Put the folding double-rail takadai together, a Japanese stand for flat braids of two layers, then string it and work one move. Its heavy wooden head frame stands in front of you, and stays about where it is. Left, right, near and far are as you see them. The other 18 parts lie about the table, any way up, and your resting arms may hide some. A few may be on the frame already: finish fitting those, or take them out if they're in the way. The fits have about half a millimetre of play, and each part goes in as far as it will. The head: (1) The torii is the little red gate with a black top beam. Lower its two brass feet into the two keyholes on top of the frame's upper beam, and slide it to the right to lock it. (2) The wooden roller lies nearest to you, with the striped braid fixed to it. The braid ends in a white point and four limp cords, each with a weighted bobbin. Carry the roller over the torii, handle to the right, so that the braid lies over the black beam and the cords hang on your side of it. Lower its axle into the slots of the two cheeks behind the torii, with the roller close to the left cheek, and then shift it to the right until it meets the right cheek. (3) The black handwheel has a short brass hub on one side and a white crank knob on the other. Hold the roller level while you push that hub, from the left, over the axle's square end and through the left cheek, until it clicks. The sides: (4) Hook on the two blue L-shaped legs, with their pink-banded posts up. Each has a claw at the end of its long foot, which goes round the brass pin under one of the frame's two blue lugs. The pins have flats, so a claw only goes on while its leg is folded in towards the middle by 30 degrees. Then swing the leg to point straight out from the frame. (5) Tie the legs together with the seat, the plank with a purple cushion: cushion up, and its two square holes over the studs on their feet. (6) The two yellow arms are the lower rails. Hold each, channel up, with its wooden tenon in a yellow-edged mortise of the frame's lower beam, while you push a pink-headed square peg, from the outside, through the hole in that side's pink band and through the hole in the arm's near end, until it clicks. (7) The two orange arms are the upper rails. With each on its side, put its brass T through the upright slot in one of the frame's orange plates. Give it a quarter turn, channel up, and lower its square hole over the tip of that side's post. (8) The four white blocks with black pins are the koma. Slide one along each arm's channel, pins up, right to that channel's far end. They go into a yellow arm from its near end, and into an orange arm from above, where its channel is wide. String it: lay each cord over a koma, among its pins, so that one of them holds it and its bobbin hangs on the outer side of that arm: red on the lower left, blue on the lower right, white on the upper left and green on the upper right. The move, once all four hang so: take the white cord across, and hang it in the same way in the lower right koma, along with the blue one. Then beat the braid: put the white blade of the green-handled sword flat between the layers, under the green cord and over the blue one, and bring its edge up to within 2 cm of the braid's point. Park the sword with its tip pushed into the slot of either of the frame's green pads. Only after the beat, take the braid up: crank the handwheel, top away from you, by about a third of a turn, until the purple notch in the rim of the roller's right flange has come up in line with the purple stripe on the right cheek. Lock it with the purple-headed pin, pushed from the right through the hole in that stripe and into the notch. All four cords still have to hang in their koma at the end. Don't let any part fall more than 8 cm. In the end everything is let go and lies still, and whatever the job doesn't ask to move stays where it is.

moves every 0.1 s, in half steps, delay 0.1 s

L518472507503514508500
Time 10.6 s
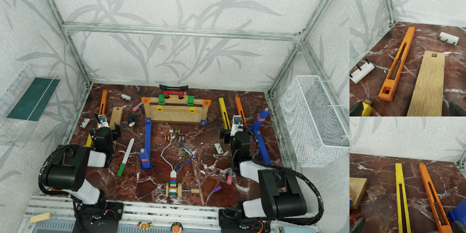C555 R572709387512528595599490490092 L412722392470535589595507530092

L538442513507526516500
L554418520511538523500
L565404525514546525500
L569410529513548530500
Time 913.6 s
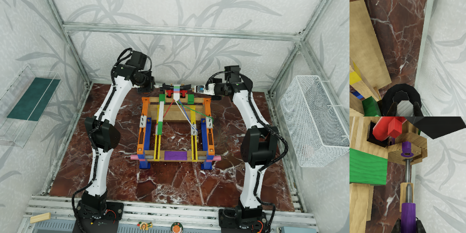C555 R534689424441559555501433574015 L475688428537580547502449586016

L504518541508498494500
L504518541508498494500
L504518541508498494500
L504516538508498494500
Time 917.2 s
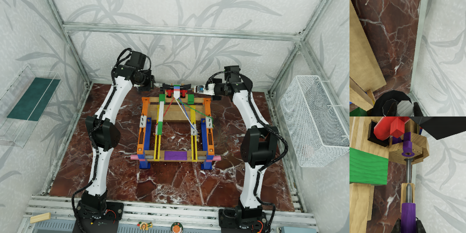C555 R533689424441559554501433574015 L475690433539578550501446584016

R475498500501500504500 L503518511
R476500502 L504518510
R480500503 L504516507
R479502502 L504514504
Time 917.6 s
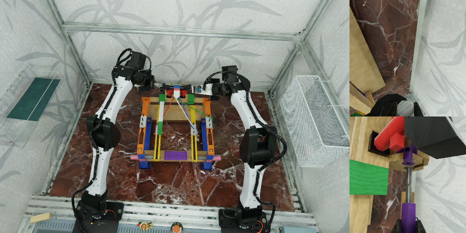C555 R530689424440559554501432574015 L475690433539577551500445584016

R480504500 L503514506
R479506502 L504512504
R480506500 L504510501
R484506501 L503510503
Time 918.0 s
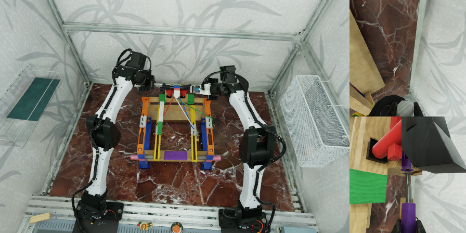C555 R528688424440559555501432574015 L475691434539577551500445583016

R487506501 L503510503
R490506501 L503510503
R492506503 L503510503
R492506503 L503510503
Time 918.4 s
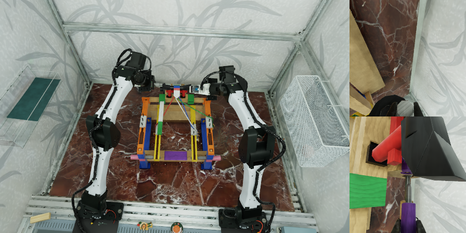C555 R528688424440558555501432573015 L475691434539577551500445583016

R493506501 L504510501
R494506500 L503510503
R494506500 L503510503
R496506499 L504510501
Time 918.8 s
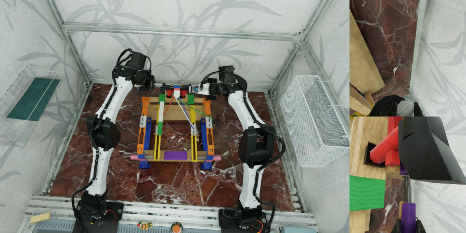C555 R528688424440558555502432573015 L475691434539577551500445583016

R496506499 L504510501
R496506499 L503510503
R496506499 L503510503
R496504499 L504510501
R496504499 L504510501
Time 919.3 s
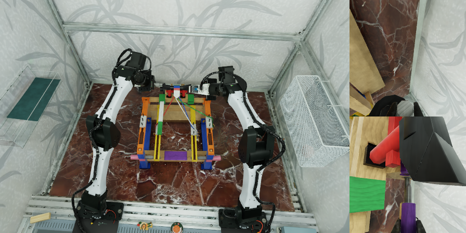C555 R527689424440558555502432574015 L475691434539577551500445583016

L504510501
L503510503
L503510503
R496502499 L503510503
R493502496 L504510501
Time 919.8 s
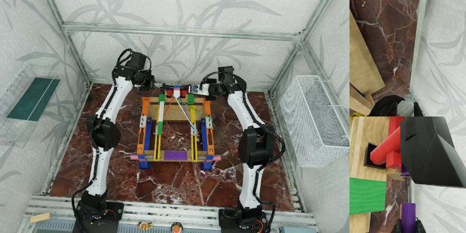C555 R527689424440558555502432574015 L475691434539577551500445583016

R491502494 L504510501
R490498496 L504508501
R494494497 L501508501
R499490499 L501508501
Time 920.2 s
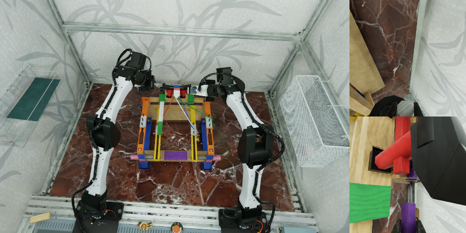C555 R525690424440559554502433574015 L475691434539577551500445583016

R499490499 L503510500
R497492500 L504508501
R494492500 L504508501
R492492500 L503508500
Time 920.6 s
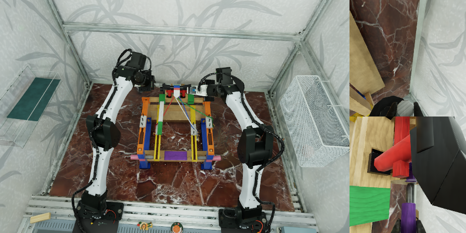C555 R525690424440559554502433574015 L475691434539577551500445583016

R490490499 L503508500
R490490499 L503508500
R487490499 L503508500
R484490499 L503508500
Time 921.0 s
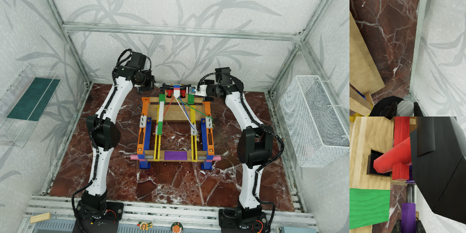C555 R525691424441559555502433574015 L475691434539577551500445583016

R482490499 L503508500
R480490497 L503508500
R480488497503496503500 L501508501
R480488497503494503500 L501506501
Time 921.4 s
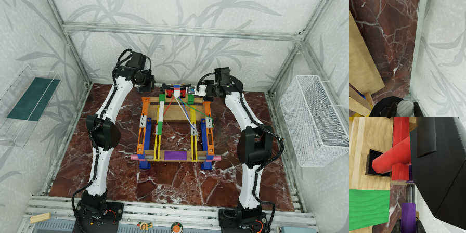C555 R525691424442560555503433575015 L475691434538577551500445583016

R480488497503494503500 L500506500
R480488497503494503500 L500506500
R480488497503494503500 L499506501
R480488497503494503500 L499506501
R480488497503494503500 L500506500
R480488497503494503500 L500506500
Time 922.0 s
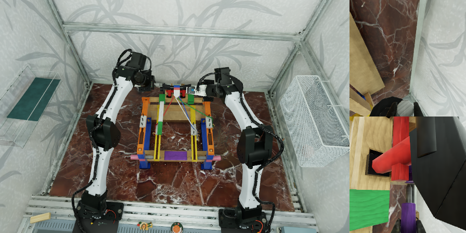C555 R525691424442560555503434575015 L475691434538577551500445583016

R500500500500500500500 L500506500
L500506500
L500506500
L500506500
R503498500 L500502500
R506498500 L500500497
R507496499 L500498497
R507494499501498501500 L499496496
R507490499503496503500 L499496496
R507488499504494504500 L499496496
R507488499504494504500 L499496496
R506488497504494504500 L499496496
R506488497504494504500 L499496496
R507488499504494504500 L499496496
R507488499504494504500 L499496496
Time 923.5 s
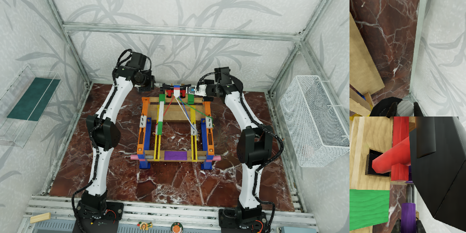C555 R525691424442560555502434575015 L475691434538577551500445583016

R506488497504494504500 L499496496
R506488497504494504500 L499496496
R507488499504494504500 L499496496
R507488499503494506500 L499496496
R506488497503494506500 L497496497
R506488497503496506500 L499496496
R506488497503496506500 L499496496
R506488497503496506500 L500496497
R507488499503496506500 L497496497
R506488497503496506500 L499496496
R506490497503496503500 L499496496
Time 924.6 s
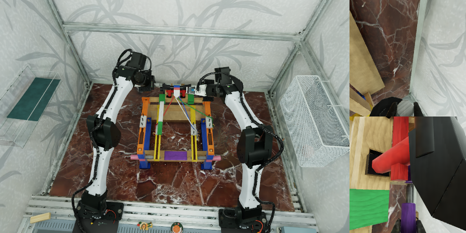C555 R525690424441559555502433574015 L475691434538577551500445584016

R506490497 L500496497
R506492497 L499496496
R506490497 L499496496
R506490497 L499496496
R506490497 L499496496
R506490497 L499496496
R506492497 L497496497
R506492497 L497496497
R506492497 L499496496
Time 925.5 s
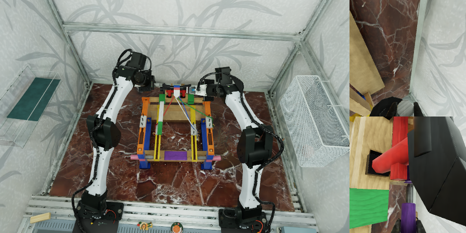C555 R525690424440559555502433574015 L475691434538577551500445584016

R506494497 L500496497
R506494497 L500496497
R506494497 L499496496
R506494497 L499496496
R506494497 L497496497
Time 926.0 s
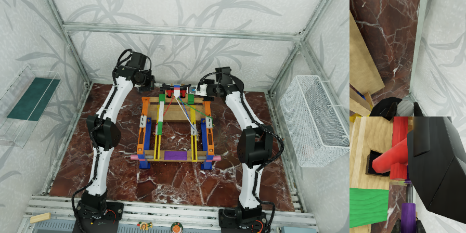C555 R525690424440559554502433574015 L475692434538577551500445584016

R506494497 L499496496
R506496497 L499496496
R506496497 L500496497
R506496497 L499496496
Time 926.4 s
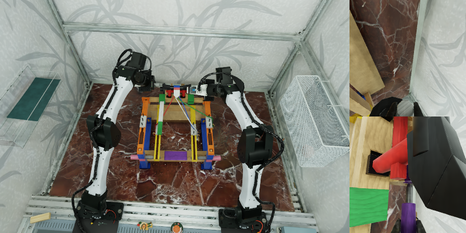C555 R525690424439558554502433574015 L475692434538577551500445584016

R506496497 L499496496
R506496497 L499496496
R506496497 L499496496
R506496497 L499496496
R506496497 L499496496
R504494499 L499496496
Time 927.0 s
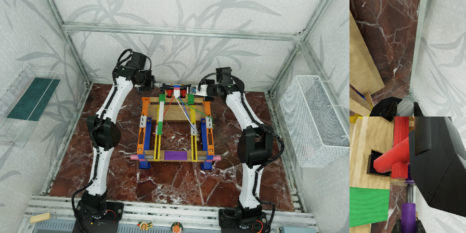C555 R525690424439558554502433574015 L475692434538577551500445584016

R506494500 L499496496
R506496500 L499496496
R506498500 L499496496
R506498500 L499496496
R504496501 L499496496
R504494501 L499494496
R504494501 L499492493
R504494501 L499490493
R504494501 L499490493
R504494501 L499490493
R504494501 L499490493
R504492501 L499490493
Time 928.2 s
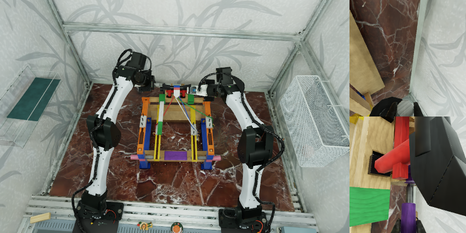C555 R525690424439558554501433574015 L475692434538577551500445584016

R506494503 L499490493
R504498501 L499490493
R504500501 L499490493
R504500501 L499490493
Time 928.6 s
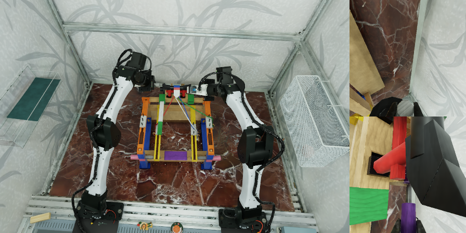C555 R525689424439558554501432574015 L475692434538577551500445584016

R504500501 L499492493
R504500501 L499490493
R504500501 L499490493
R504500501 L499490493
R504500501 L499490493
R504500501 L499490493
R503500503 L499492493
R503502503 L499492493
R503502503 L499492493
L499492493
L499492493
L499492493
L499492493
L499492493
L499492493
L499492493
L499492493
L500492494
L500492494
L499492496
L500494494
R503504500494496506500 L499492493
R506504500489492511500 L499490493
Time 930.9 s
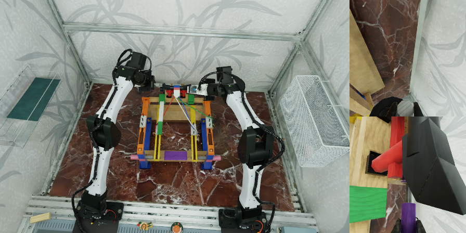C555 R525688424440558555502432574015 L475691434538577550500445584016

R504508499483488514500 L499490493
R504526499476484518500 L499492493
R499550496470482519500 L499492493
R491560492468480519500 L499492493
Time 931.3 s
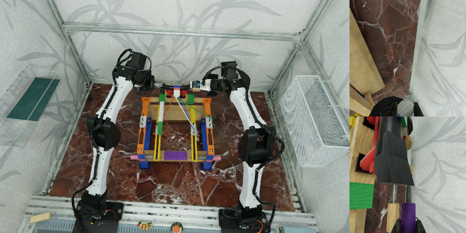C555 R528683425434555552504434575015 L475691434538578551500445584016

R486556486473484513500 L500492494
R483542486479486510500 L500494494
R484536485484490507500 L500494494
R486532492489490506500 L500494497
